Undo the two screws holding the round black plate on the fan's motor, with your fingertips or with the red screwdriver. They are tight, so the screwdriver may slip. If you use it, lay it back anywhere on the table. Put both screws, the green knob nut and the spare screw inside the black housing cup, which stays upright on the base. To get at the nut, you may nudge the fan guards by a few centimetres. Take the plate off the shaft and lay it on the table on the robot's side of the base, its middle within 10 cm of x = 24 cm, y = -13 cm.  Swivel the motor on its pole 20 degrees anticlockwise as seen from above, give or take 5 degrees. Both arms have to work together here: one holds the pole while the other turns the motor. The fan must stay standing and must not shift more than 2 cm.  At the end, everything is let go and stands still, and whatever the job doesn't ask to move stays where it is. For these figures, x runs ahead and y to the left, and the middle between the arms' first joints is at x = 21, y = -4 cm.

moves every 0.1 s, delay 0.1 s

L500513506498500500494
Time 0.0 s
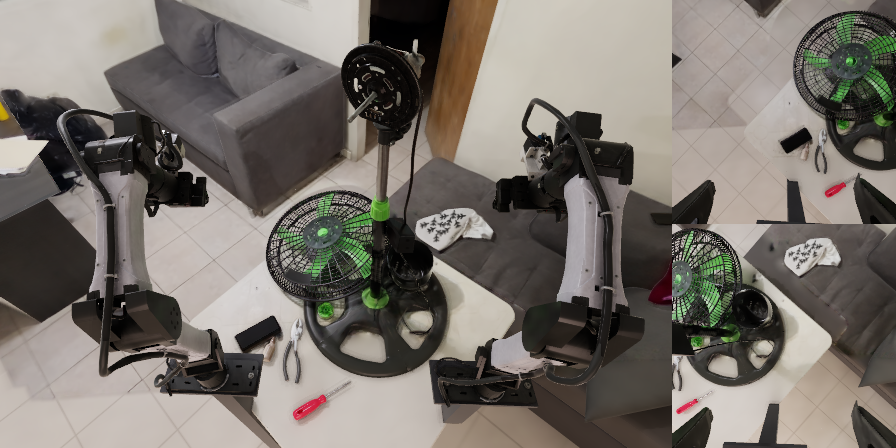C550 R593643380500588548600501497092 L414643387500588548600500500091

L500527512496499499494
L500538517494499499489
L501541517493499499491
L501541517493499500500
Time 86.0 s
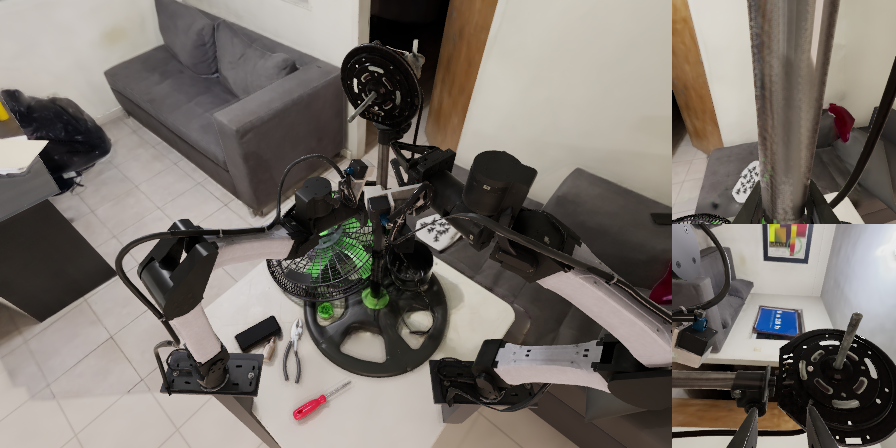C550 R517592370443496582498400494030 L526648400584502555555500416026

R477461497509504506500
R496477498504504503500
R510482497503504503500
R510481496502502505500
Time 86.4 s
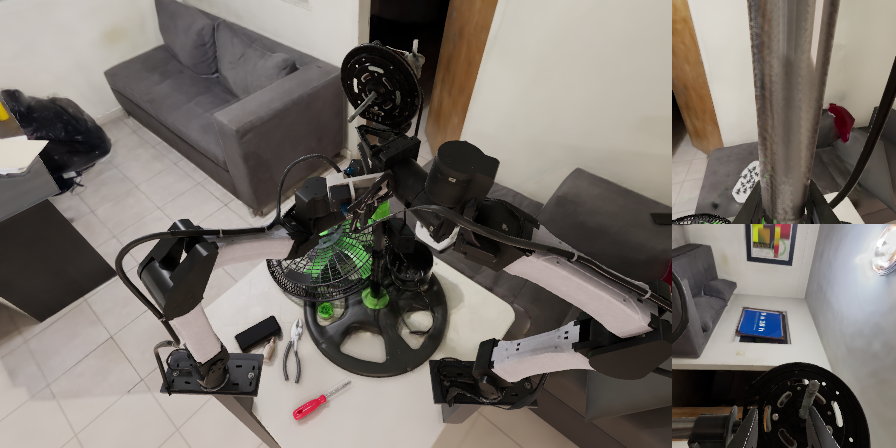C550 R508587371445491583498401488030 L526648400584502554555500416026

R507485495502501504500
R506485495502500504500
R505488496501500503500
R504491497
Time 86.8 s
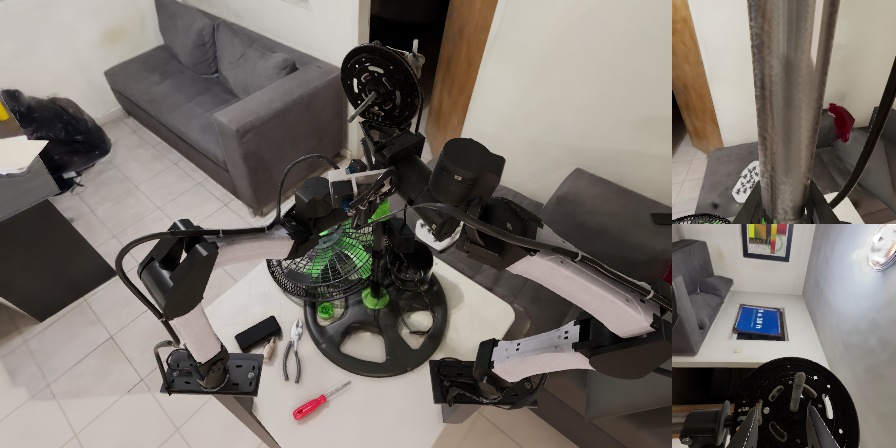C550 R509584370446489583501401487030 L526648400584502554555500416026

R503495497
R501499498
hold
hold
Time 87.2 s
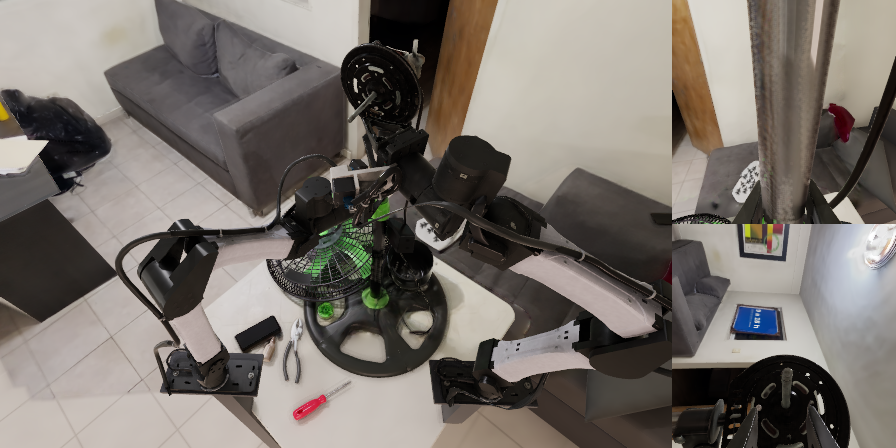C550 R510583370446488583501401487030 L526648400584502554555500416026

hold
R495498507 L500500500500500500490
R489497515
R482496522
R475501527
R478504519
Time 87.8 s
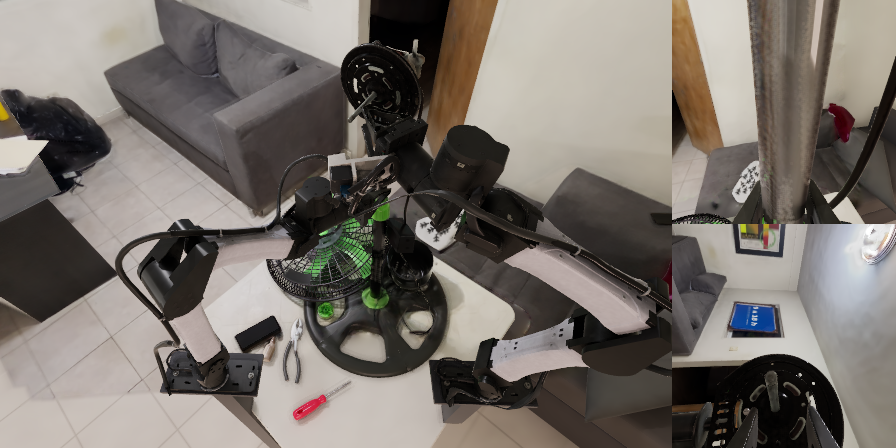C550 R508580374448487584502401486030 L526648400584502554555500416026

R485504510
R492502504500497501493
R495500504500498501493
R495502504500498501486
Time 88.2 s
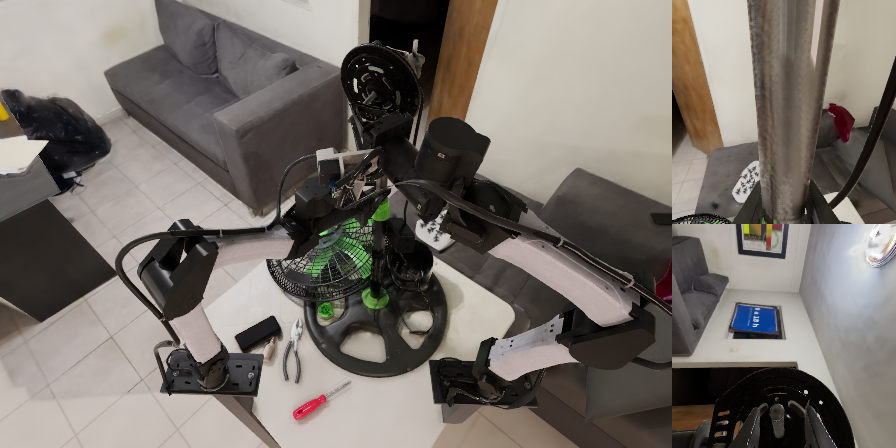C550 R505580376447488584502401486022 L526648400584502554555500416026

R494503504499498500486
R494504503499499500488
R496501502500499501491
R497500501500499501494
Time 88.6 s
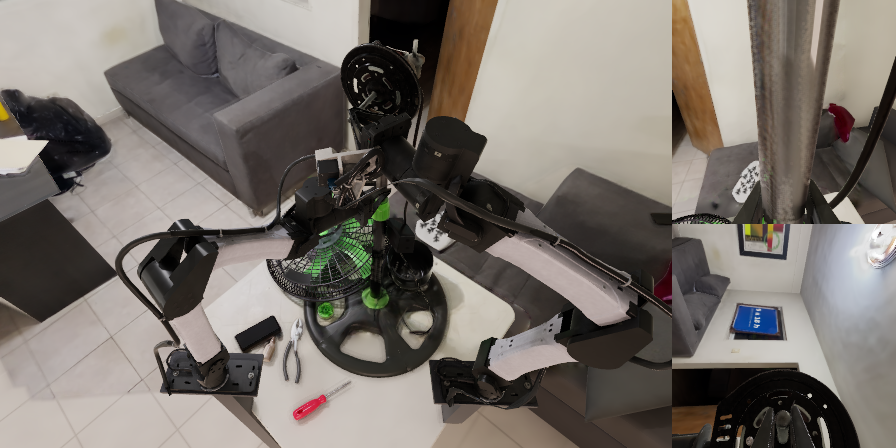C550 R505581377446489584501401487009 L526648400584502554555500416026

R497500501500499501495
R497500501500499501495
R500500498500495501492
R503500496500492500492
R505500494500489500492
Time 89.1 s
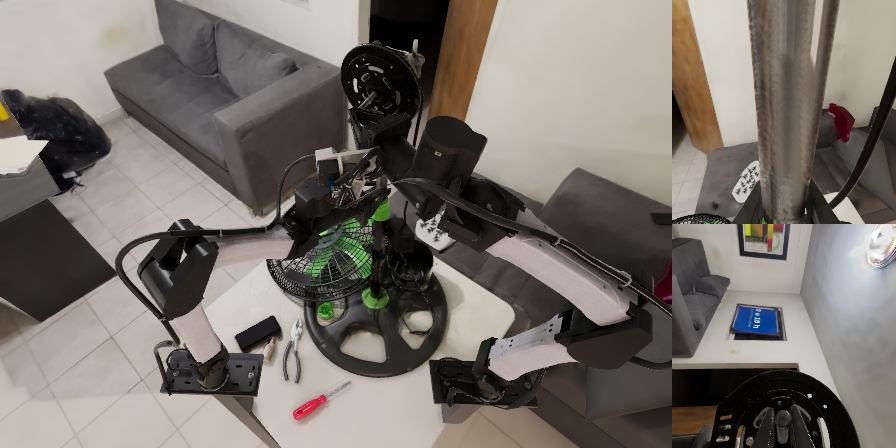C550 R504581377443489582501401487009 L526648400584502555555500416026

R508500493499487501492
R510500491499487501492
R513500489499487501492
R515500489498488502492
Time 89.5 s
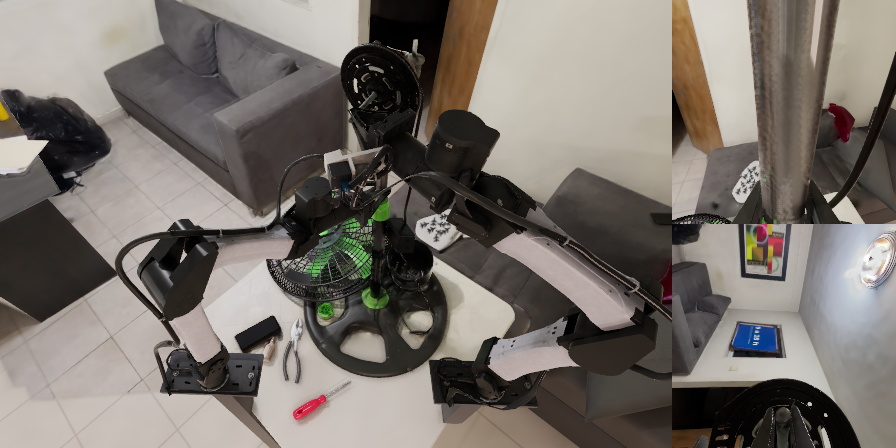C550 R505581376432489573502401487009 L526648400584502554555500416026

R517500489498488502492
R517500489497489502492
R517500489497489502492
R515500491497493502492
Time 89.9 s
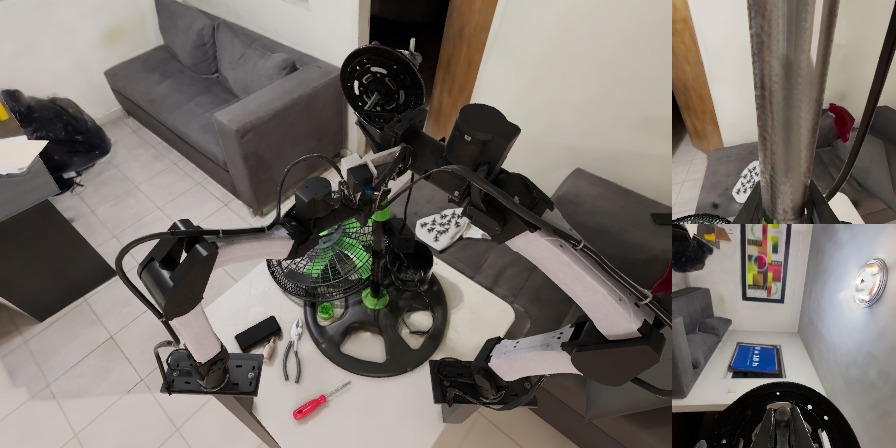C550 R507581375424490564503401488009 L526648400584502554555500416026

R515500491497494502492
R516500492497494502492
R516500492497495502492
R517500492496494502492
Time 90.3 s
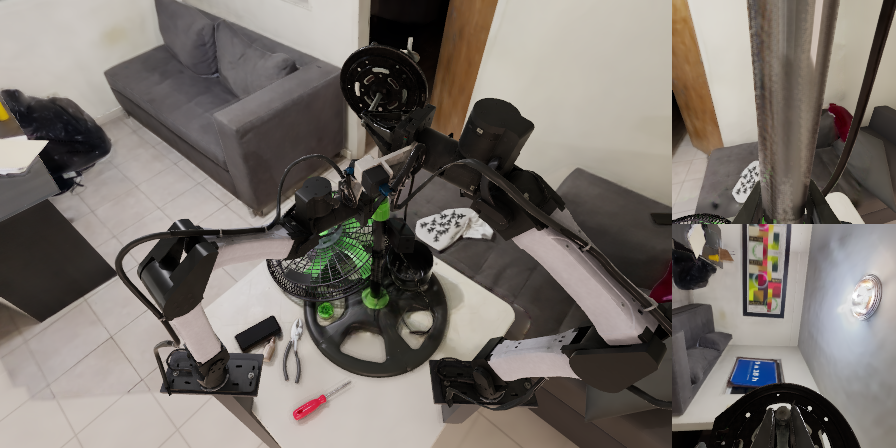C550 R509581374418490556504401488009 L526648400584502554555500416026

R518499493496494502492
R516499493496496502492
R513499495496499503492
R512499496496502503492
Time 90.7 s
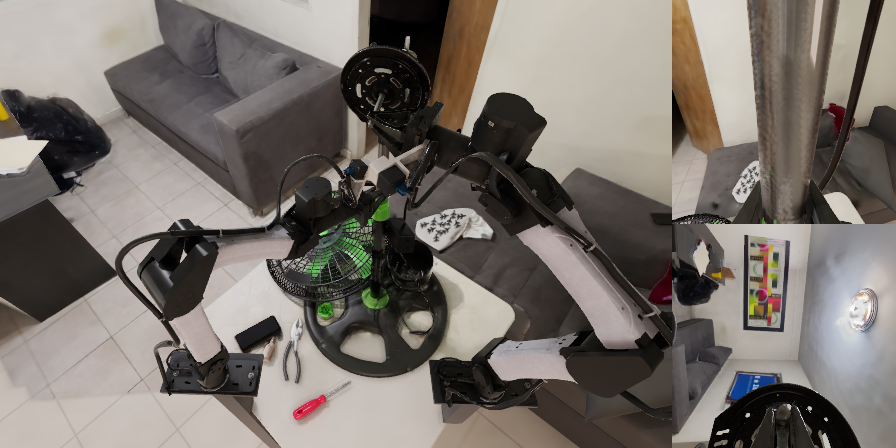C550 R511581373414490550505401489009 L526648400584502554555500416026

R511499496496503503492
R511499497496503503492
R511499497496503503492
R510499497496503503492
